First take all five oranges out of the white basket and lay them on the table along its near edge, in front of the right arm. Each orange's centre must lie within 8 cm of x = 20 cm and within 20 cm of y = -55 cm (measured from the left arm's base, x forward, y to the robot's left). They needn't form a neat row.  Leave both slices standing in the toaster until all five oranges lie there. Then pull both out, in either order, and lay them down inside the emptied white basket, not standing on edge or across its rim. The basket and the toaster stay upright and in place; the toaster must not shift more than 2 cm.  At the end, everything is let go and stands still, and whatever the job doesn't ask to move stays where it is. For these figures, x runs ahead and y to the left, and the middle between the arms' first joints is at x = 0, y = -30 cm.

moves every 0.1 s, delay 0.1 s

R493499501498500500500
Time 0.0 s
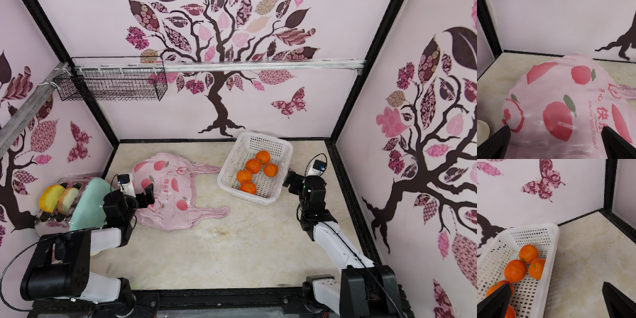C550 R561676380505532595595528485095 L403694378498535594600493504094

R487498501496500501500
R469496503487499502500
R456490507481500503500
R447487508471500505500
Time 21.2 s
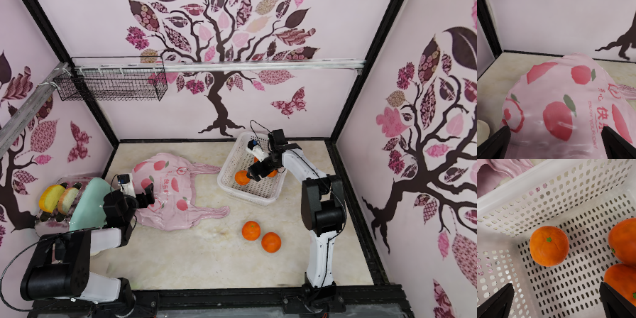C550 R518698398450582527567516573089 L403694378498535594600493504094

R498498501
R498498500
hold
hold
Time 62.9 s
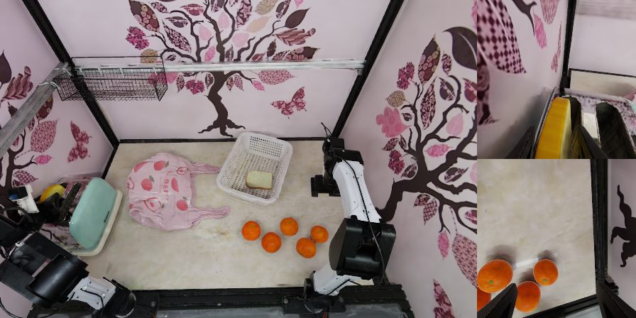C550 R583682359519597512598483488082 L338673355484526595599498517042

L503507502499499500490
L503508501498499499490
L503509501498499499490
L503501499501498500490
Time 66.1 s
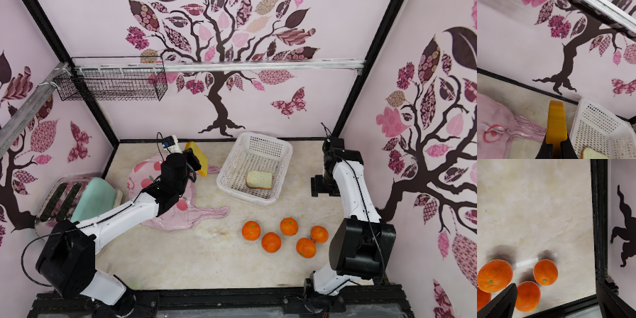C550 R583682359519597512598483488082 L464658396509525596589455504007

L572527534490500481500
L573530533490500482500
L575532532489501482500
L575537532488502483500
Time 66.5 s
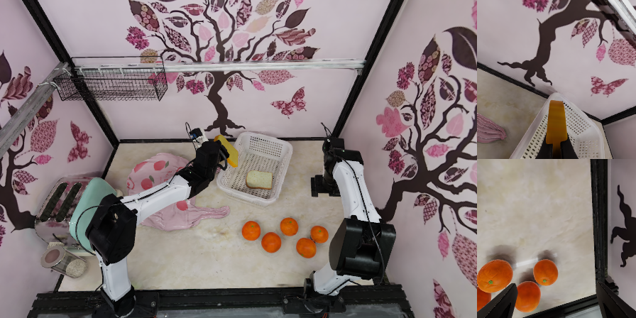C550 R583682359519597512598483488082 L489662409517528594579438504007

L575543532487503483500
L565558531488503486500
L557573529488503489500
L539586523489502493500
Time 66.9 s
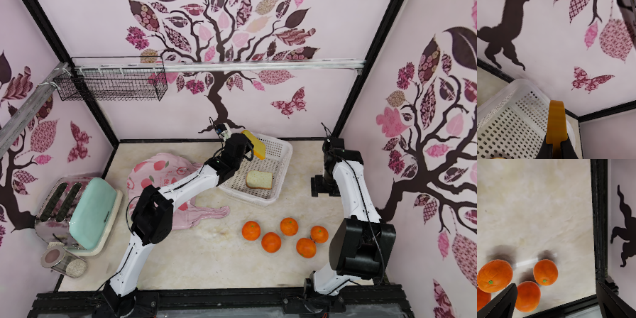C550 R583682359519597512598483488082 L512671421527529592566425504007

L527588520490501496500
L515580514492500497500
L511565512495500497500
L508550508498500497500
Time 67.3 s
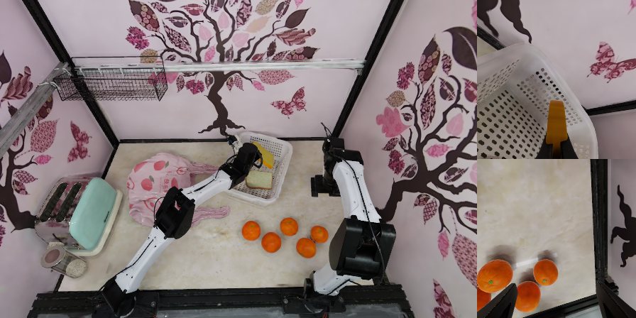C550 R583682359519597512598483488082 L520696426531537588565424510007

L506539509500499496500
L503529508500499496500
L500523507500498497500
L498518505
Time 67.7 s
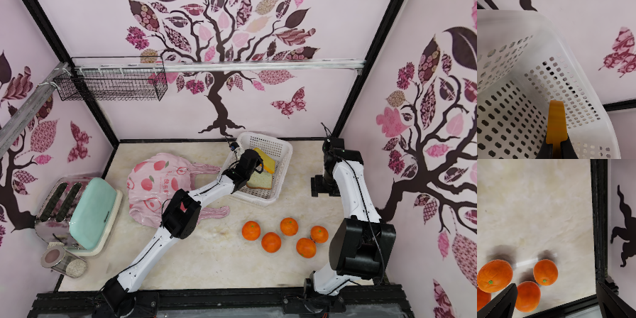C550 R583682359519597512598483488082 L522704427533537587562422509007

L498514504
L498515502
L498516501
L497518501
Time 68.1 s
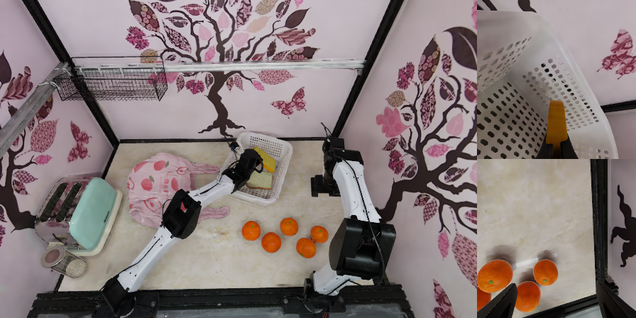C550 R583682359519597512598483488082 L522703428533535588561422508007

L497519501
L497518501
L497518501
L497518501
L497518501
L497518501
L497517501
L497513501
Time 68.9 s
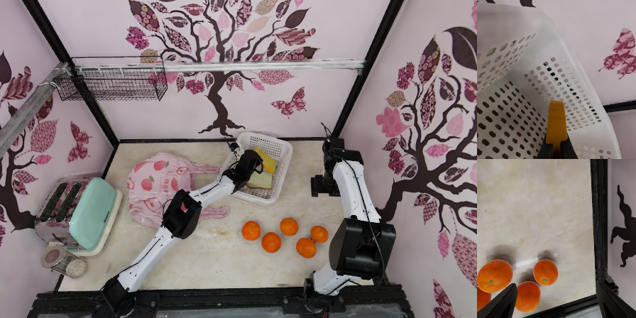C550 R583682359519597512598483488082 L522705428533535588561421509007

L497509500
L497508500
L497509500
L497508500
L497508500
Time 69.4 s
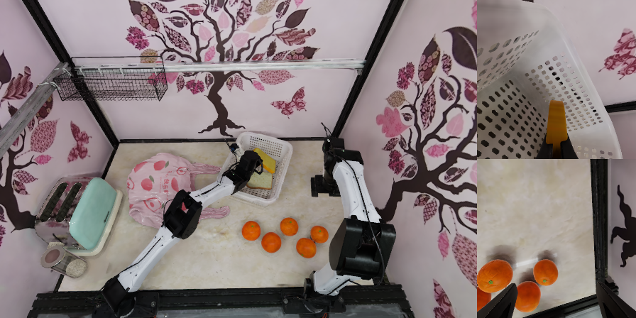C550 R583682359519597512598483488082 L522705429533535588560420509007

L496508499
L496508499499499503500
L496509499499499503500
L496509499499499503500
L496509499499499503500
L496509499498499503500
L496510499498499503500
L496509499498499503540
L496509498498499503540
L496509497498499503540
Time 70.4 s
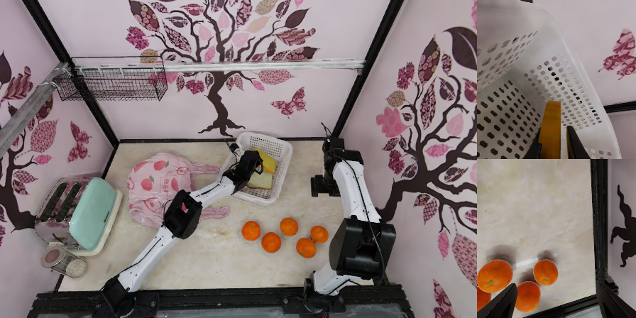C550 R583682359519597512598483488082 L522705429533534588560420508045

L495509497498499503521
L495508495498499503513
L495503494
L494494490
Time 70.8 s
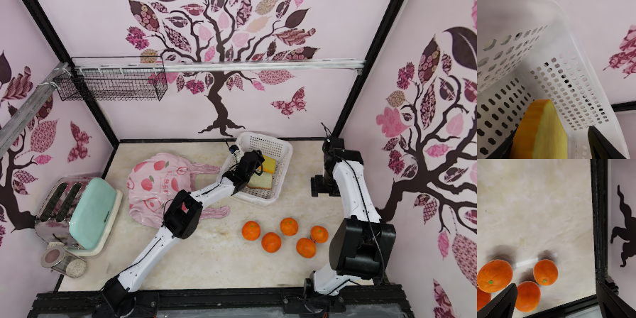C550 R583682359519597512598483488082 L521710428532538587562422511066

L495482487
L494460480503499499500
L493446474504499498500
L492427473505499498500
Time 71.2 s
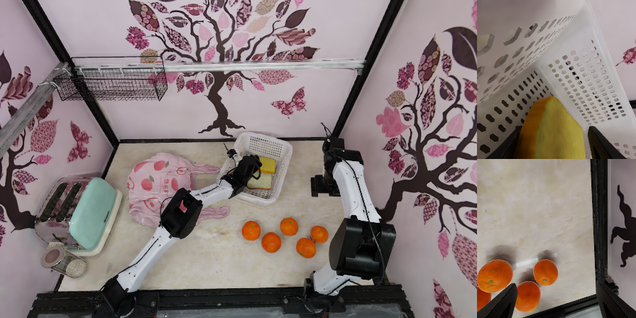C550 R583682359519597512598483488082 L517712423530542586564425514066

L496409473506500497500
L494397472506500497500
L487398468505500500500
L469415460503502505528
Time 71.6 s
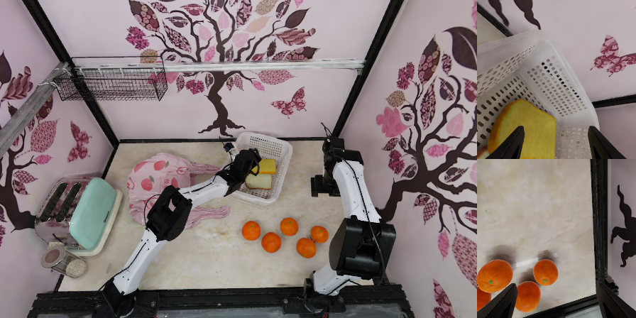C550 R583682359519597512598483488082 L516686416533535587561421509066

L455434454502504511528
L442458449502507516515
L438470448504510518500
L433479451505511518500
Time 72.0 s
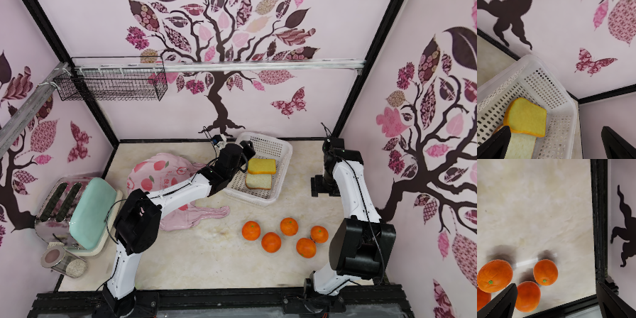C550 R583682359519597512598483488082 L501671401534538586570428505093

L435478455507512517500
L445476459508512515500
L453476461508512513500
L464480467507511511500
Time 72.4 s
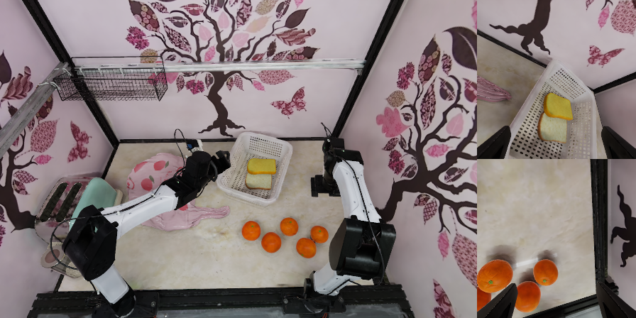C550 R583682359519597512598483488082 L479666389534540585580440496093

L470486471506510510500
L480492478504508508500
L486497482502507507500
L493499487501505505500
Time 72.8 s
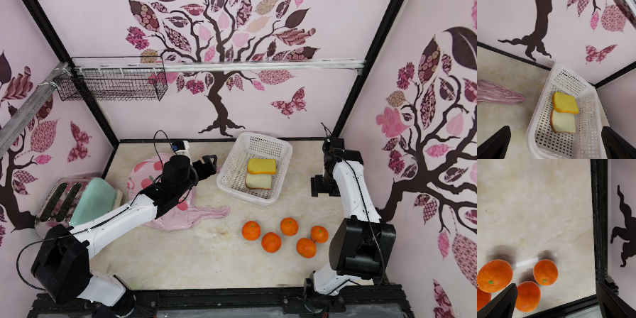C550 R583682359519597512598483488082 L471662383537538585583445488093

L495500489500504504500
L496500490500503503500
L496499491500502502500
L496499491
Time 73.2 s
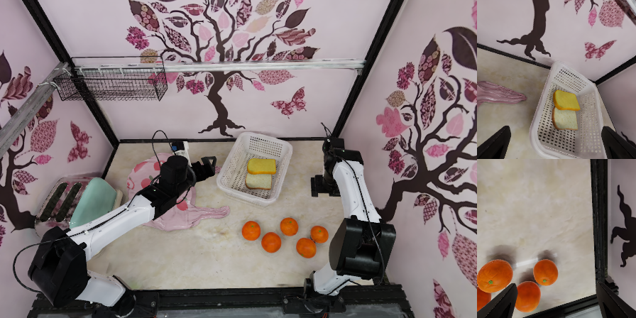C550 R583682359519597512598483488082 L471663383538539584584447486093

L496498491
L496498491
L496498491
L496498491
L496497491
L496497492
L496497492
L496497492
L496497492
L496497492
L496497493
L498499495
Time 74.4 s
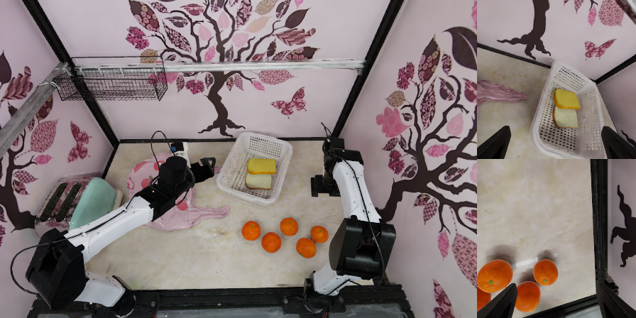C550 R583682359519597512598483488082 L471662381539539584584447486093

L499501497
L499503499
L500503499
L500502499
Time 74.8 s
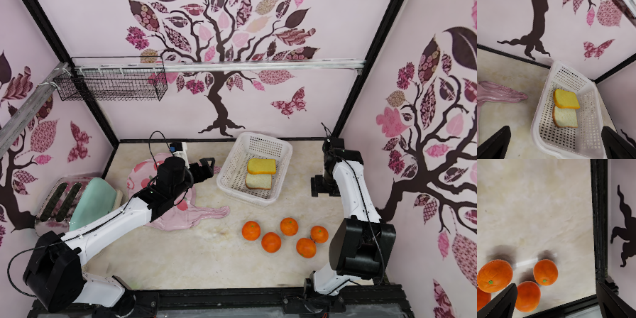C550 R583682359519597512598483488082 L470662381539539584584447485093

L500502499
L500502499
L500502499
L500502499
L500502499
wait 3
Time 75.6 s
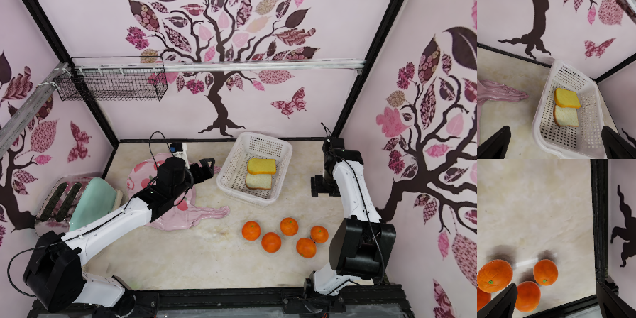C550 R583682359519597512598483488082 L470662381539539583584448486093

hold
hold
hold
hold
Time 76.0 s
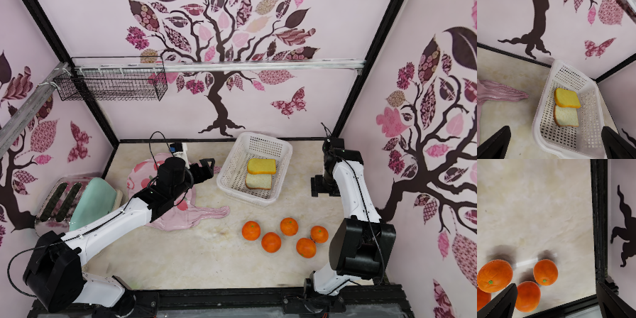C550 R583682359519597512598483488082 L470662381539539583584448486093

hold
hold
hold
hold
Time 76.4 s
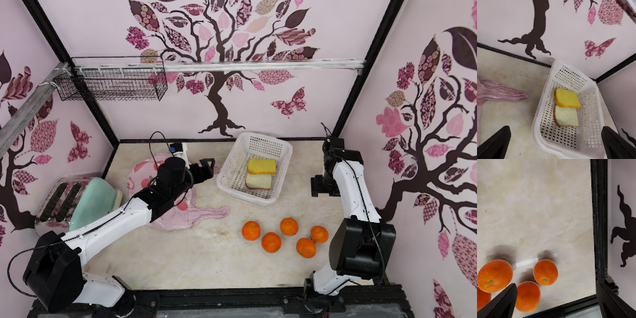C550 R583682359519597512598483488082 L470662381539539583584448486093

done
